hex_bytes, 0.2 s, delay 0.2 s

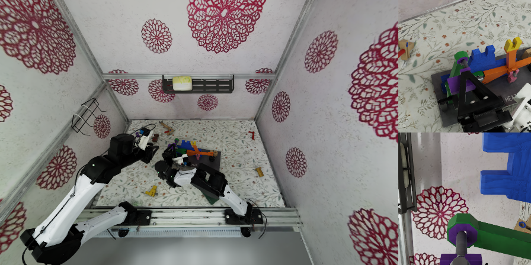R -159 706 468, 17 -2 99, 1 100 2, 26. L -221 558 370, 39 57 72, 88 0 -48, 27. Camera 887, 0 77 64, 100 0 0

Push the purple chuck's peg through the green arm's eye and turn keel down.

800800800800800800FFF800800800800800800B01
